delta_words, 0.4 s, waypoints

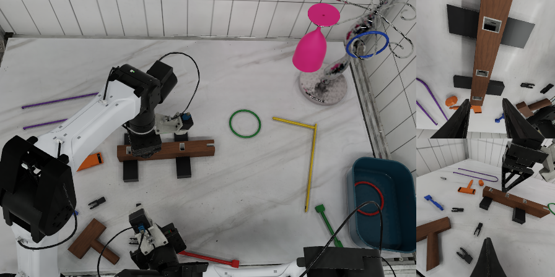R -83 741 146, -36 46 81, 89 -10 45, 0. L -107 753 331, -5 100 -4, 30 -3 -95, 48. Camera 849, 6 90 42, 100 -6 0

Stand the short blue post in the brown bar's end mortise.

R right 0 L left 52 up 12 near 29 tipnear 3 ccw 32 open 1
